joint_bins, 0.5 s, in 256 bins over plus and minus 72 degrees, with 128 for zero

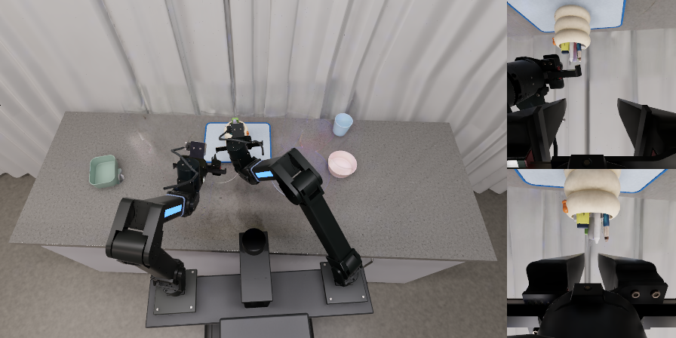R joints 38 139 82 34 31 11, 528 50 172, 94 8 -34, -9 100 -1, 17. L joints -14 88 29 36 -2 0, 398 158 242, 89 -19 -42, 21 98 0, 60. Camera -148 28 1116, 49 -3 -87, -6 -100 0

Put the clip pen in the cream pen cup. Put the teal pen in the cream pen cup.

125 80 83 118 113 125 181 128 128 128 128 128 128 180
